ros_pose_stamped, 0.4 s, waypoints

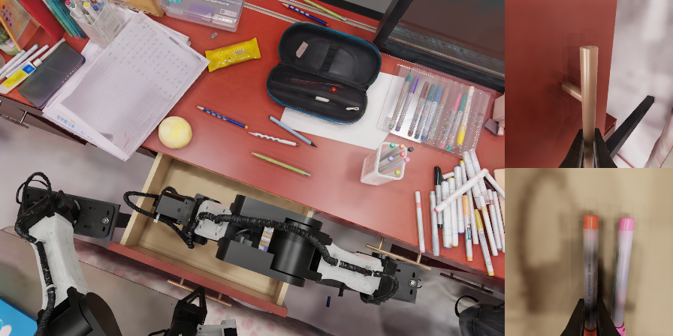R 47 64 33, 1 18 -98, 99 -16 -2, 11. L -125 21 68, 70 -10 -71, -70 11 -71, 9. Camera 28 -74 1027, 17 3 -99, 20 -98 0
right_pose: {position: {x: 0.0465, y: 0.0642, z: 0.0331}, orientation: {x: -0.759, y: -0.645, z: -0.061, w: 0.066}}
right_gripper: {position: 0.0111}
left_pose: {position: {x: -0.1246, y: 0.0210, z: 0.0684}, orientation: {x: -0.601, y: 0.702, z: -0.288, w: 0.252}}
left_gripper: {position: 0.0092}

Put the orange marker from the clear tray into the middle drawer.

right_pose: {position: {x: 0.0452, y: 0.0666, z: 0.0343}, orientation: {x: -0.758, y: -0.646, z: -0.071, w: 0.058}}
right_gripper: {position: 0.0000}
left_pose: {position: {x: -0.1244, y: 0.0210, z: 0.0684}, orientation: {x: -0.600, y: 0.702, z: -0.288, w: 0.252}}
left_gripper: {position: 0.0000}
